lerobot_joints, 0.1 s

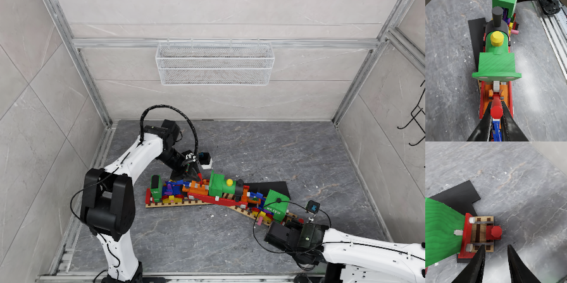R joints 61 63 27 -52 45 86, 174 -237 84, 63 -32 -71, -45 -89 1, 33. L joints -15 106 86 -66 39 83, 323 111 158, -11 -63 -77, -99 17 0, 12. Camera -120 65 888, 64 -1 -77, 0 -100 1
{"right_j1.pos": 61.1, "right_j2.pos": 63.5, "right_j3.pos": 27.4, "right_j4.pos": -51.9, "right_j5.pos": 44.7, "right_j6.pos": 86.2, "right_grip.pos": 35, "left_j1.pos": -14.5, "left_j2.pos": 105.8, "left_j3.pos": 86.0, "left_j4.pos": -65.9, "left_j5.pos": 39.5, "left_j6.pos": 83.5, "left_grip.pos": 13}

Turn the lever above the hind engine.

{"right_j1.pos": 61.1, "right_j2.pos": 63.5, "right_j3.pos": 27.4, "right_j4.pos": -51.9, "right_j5.pos": 44.7, "right_j6.pos": 86.2, "right_grip.pos": 36, "left_j1.pos": -12.9, "left_j2.pos": 106.2, "left_j3.pos": 85.0, "left_j4.pos": -65.6, "left_j5.pos": 42.7, "left_j6.pos": 85.5, "left_grip.pos": 0}
